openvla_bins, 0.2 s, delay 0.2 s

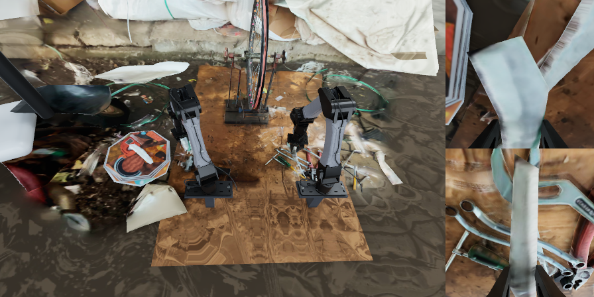R 393 7 1260, 2 66 75, 99 11 -12, 27. L -218 -45 1285, 0 60 80, 88 -39 29, 46. Camera 1057, 0 -62 -78

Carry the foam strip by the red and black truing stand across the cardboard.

120 136 121 128 129 129 62 118 131 126 128 126 127 115
